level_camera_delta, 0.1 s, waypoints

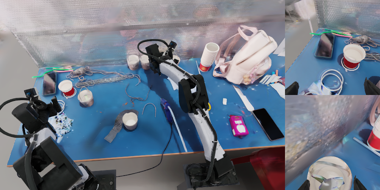R 166 739 722, 61 44 66, 74 -3 -67, 56. L -453 674 405, -31 37 88, 94 -1 33, 88. Camera 828, -1 84 54, 100 1 0

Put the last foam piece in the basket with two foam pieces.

R499497500501499500499 L500500500499502500500
